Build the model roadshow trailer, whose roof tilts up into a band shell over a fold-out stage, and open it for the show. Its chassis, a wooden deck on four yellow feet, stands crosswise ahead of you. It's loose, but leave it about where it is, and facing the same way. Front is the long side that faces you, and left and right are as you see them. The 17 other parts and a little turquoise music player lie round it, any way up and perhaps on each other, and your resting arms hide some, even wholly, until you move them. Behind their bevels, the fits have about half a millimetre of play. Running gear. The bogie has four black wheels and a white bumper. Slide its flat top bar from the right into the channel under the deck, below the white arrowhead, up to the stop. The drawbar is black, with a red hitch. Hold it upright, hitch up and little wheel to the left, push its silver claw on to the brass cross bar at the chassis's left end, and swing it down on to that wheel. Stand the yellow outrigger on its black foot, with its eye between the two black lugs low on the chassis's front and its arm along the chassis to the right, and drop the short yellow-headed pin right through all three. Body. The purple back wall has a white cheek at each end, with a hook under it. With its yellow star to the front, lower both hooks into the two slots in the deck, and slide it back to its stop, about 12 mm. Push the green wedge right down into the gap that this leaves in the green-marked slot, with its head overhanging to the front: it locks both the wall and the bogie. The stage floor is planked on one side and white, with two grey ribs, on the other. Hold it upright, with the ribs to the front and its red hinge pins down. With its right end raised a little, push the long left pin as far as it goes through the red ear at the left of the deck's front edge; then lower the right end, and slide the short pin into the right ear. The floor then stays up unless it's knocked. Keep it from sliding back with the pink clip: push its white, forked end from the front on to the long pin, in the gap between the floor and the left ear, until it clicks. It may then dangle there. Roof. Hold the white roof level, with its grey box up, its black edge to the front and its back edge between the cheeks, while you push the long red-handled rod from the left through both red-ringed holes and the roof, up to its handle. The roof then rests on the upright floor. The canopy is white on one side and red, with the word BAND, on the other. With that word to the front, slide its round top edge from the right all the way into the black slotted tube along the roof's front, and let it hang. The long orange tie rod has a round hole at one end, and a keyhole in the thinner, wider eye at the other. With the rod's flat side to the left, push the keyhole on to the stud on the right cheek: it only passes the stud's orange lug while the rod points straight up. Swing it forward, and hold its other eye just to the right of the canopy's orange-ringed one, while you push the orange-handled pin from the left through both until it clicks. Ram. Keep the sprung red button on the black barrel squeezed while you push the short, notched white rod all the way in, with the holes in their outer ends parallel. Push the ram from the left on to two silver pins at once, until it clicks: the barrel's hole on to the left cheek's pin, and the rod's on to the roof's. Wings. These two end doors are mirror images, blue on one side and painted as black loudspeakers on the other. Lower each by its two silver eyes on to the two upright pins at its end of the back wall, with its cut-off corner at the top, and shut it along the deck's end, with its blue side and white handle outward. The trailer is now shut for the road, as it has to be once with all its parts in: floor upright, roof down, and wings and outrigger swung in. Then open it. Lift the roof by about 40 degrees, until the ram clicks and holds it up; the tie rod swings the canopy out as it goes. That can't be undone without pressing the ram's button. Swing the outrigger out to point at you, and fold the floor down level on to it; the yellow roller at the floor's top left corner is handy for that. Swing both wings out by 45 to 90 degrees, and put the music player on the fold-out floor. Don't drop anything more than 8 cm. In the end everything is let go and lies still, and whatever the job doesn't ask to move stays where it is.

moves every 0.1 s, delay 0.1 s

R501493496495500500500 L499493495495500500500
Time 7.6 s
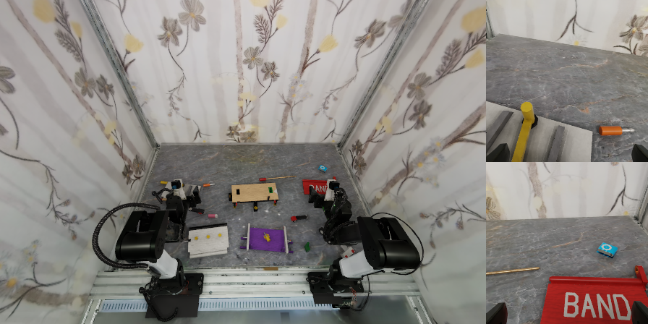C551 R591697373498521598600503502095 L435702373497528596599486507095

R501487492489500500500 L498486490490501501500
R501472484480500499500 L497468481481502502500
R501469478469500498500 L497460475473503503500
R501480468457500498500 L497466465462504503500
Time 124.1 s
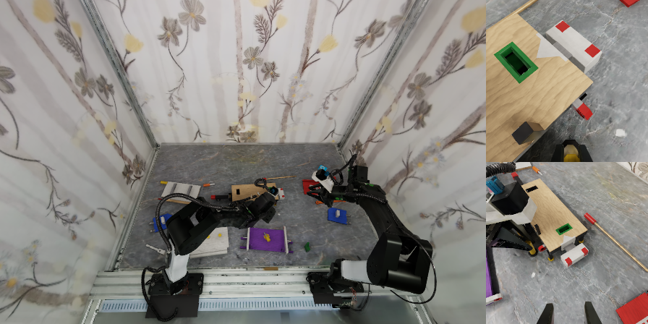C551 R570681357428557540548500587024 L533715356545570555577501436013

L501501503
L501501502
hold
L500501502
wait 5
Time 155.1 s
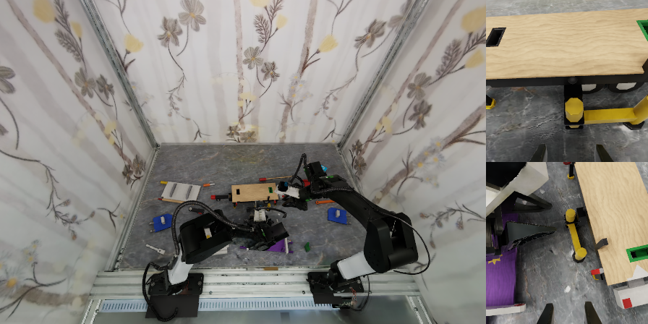C551 R545694350438578508512499599024 L516716348492553585600505506037

L503476501505498496500
L504476501505498495500
L504476501505499495500
L505475501505499495500
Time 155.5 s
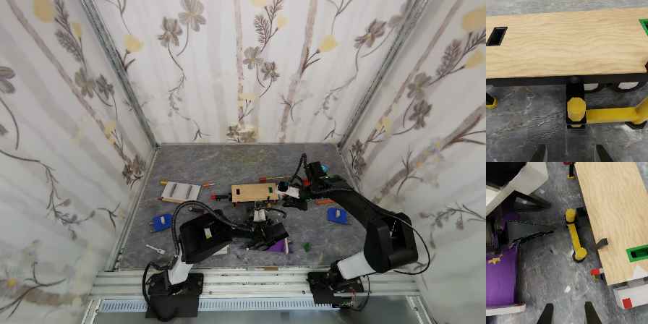C551 R545694350438578508512499599024 L516716348492553584600505506037

L505475501505499495500
L505476501505499495500
L505476501505499495500
L505476501505499495500
L505476501505499495500
L504476501505499495500
L504479501505499496500
L503486501503499498500
L502493500
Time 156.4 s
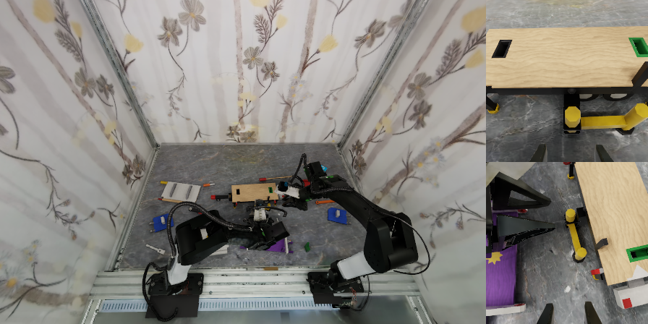C551 R545694350438578508512499599024 L516711348493551586600502507037

L502494500
L502494500
L502494501
L502494501
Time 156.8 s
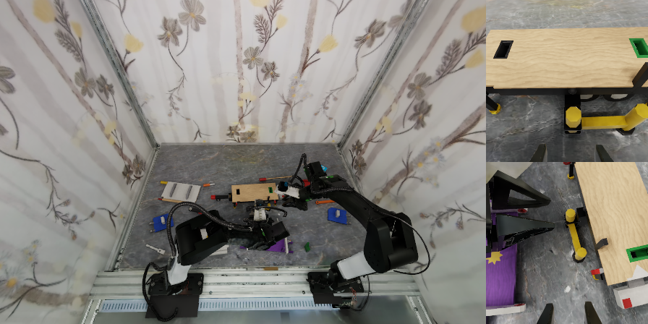C551 R545694350438578508512499599024 L516711348493551586600502507037

L502494501
L502495500
L502495500
L502495500
R502497496492510494500 L489486505501505499500
R503493492484519488500 L476476509500510500500
R506493488478528483500 L459467511499521500500
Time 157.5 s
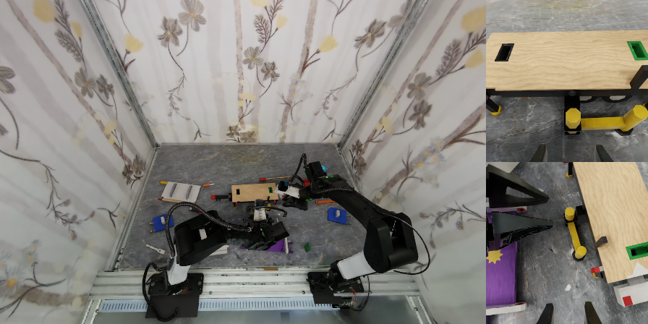C551 R545694350442581508518503598024 L513708348495550587600502504037

R508498484474533480500 L453463514498529500500
R513507480470538478500 L454464512497538501500
R516512479468540476500 L462464510498544502500
R516515479468541475500 L466467506498549503500
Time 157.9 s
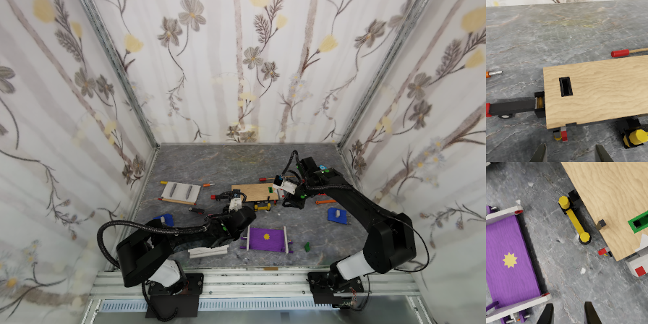C551 R545691347456590505543516589024 L492696353510552585599500488037

R516514478468540474500 L468472501498554505500
R516513476469540474500 L467480495496557507500
R515513475469540474500 L469486488494561508500
R514513473470540474500 L473488484494563505500
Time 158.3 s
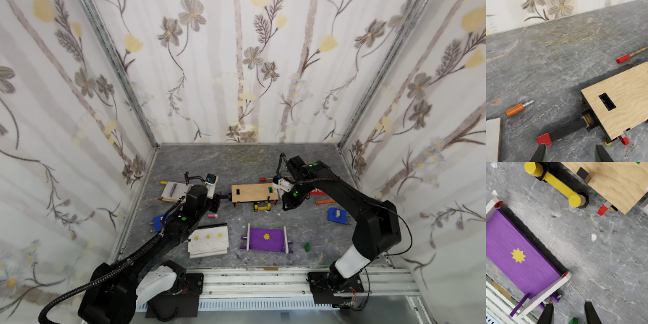C551 R547695343478597487579525556024 L468685359536556575589504455037

R512513472470539474500 L472486483495564501500
R510515470470538474500 L490492479497552497500
R507516470470538473500 L512497474499539493500
R502520469474532477500 L526498472501528491500
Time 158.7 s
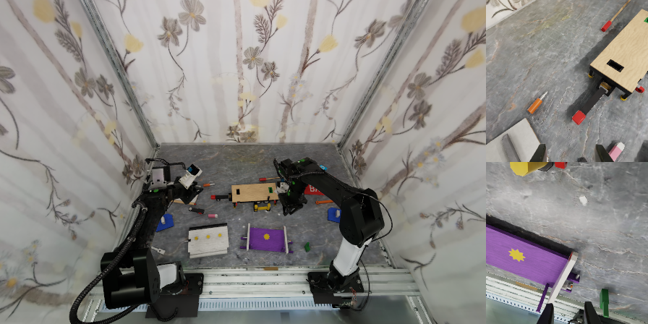C551 R548700337491594466597516517024 L455683360558564551564503424037

R497523468478526481500 L520495482502518492500
R497519472485517487500 L514494491502511493500
R500517475489511491500 L511494495502508493500
R501511484494507495500 L510493497502507493500
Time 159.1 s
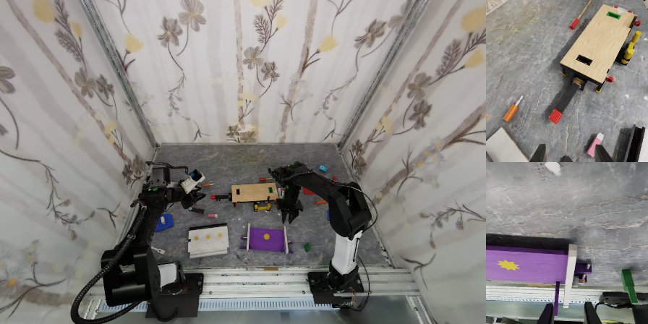C551 R547705332495589454600504498024 L458683356563563545557502418037

R502507489496504496500 L509493498502506493500
R502504492497502497500 L509494498502506493500
R502503492496501497500 L509494499502505494500
R503503491496501497500 L508494499502505494500
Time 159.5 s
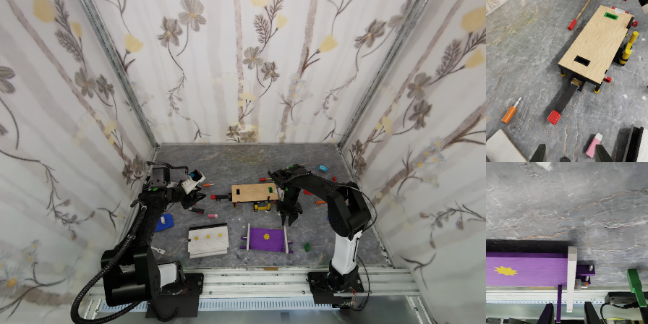C551 R546707331495588453600503494024 L459683356564562545556502417037

R503502491496501497500 L508494499502505494500
R503502491496501497500 L508494499502505494500
R503502491496501497500 L508494499502505494500
R503502491496500497500 L508494499502505494500
R503502491496500497500 L507495499501505494500
R503502491496500497500 L506496500501504495500
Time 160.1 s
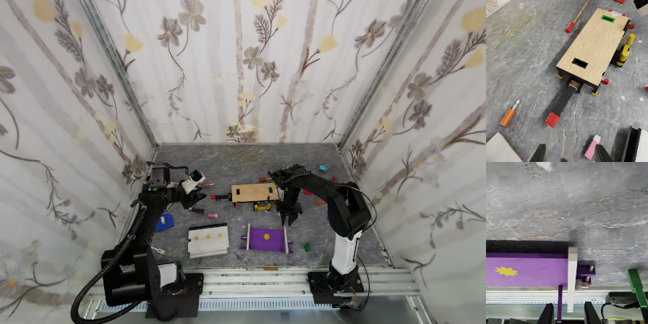C551 R546707331495588453600503493024 L459682355566561544554501416037

R503502491496500497500 L504497500501502497500
R503502491496500497500 L503496501501502498500
R504502491496500497500 L502497501
R504502491496500497500 L501497501
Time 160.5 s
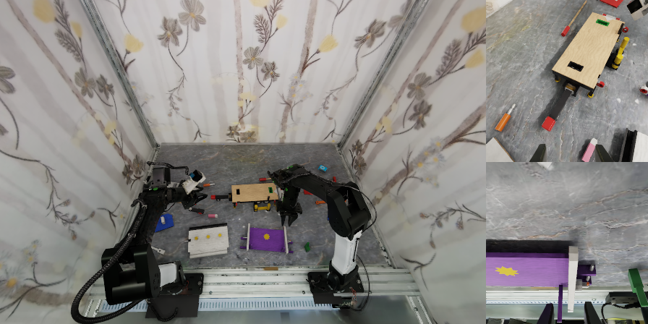C551 R546707330495588453600502493024 L460682355568559542553500415037

R504502492496500498500 L501497501
R503502493497500498500 L501497501
R503501494497500498500 L502497501
R503501494497500498500 L501497501
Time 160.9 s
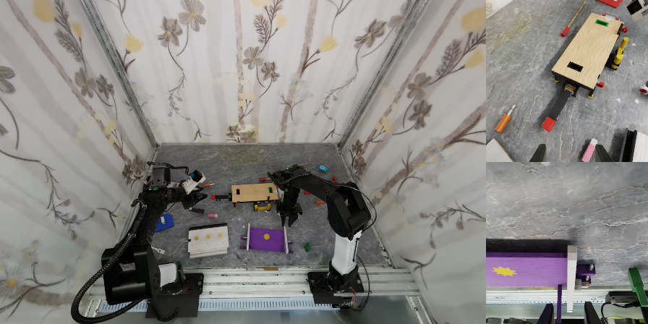C551 R546707330495588452600502493024 L460682355569559542552500415037

R503501495497500498500 L501497501
R503501495497500498500 L501498502
R503501495497500498500 L501498501
R503501495497500498500 L501498501
R503501495497500498500 L501498501
R503501495497500498500 L501498501
